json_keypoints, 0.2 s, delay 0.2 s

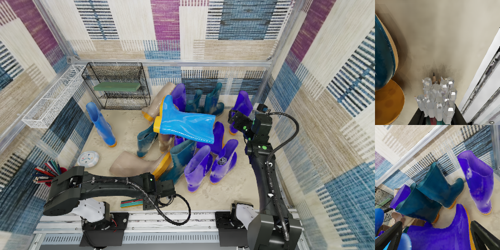R 377 -319 320, 96 13 -26, -4 -82 -57, 93. L 83 102 39, 11 14 -98, -98 -13 -13, 28. Camera -133 -68 868, 64 -1 -77, -1 -100 1
{"right": {"points": [261.8, -334.0, 351.0, 379.3, -272.5, 352.0, 374.2, -365.0, 287.9]}, "left": {"points": [69.9, 85.5, 156.9, 59.8, 99.0, 35.7, 106.6, 105.2, 41.9]}}

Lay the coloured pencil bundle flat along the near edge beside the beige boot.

{"right": {"points": [261.8, -334.0, 351.1, 379.3, -272.5, 352.1, 374.2, -365.0, 288.1]}, "left": {"points": [66.9, 96.4, 136.7, 58.8, 121.5, 17.8, 99.6, 126.8, 23.4]}}
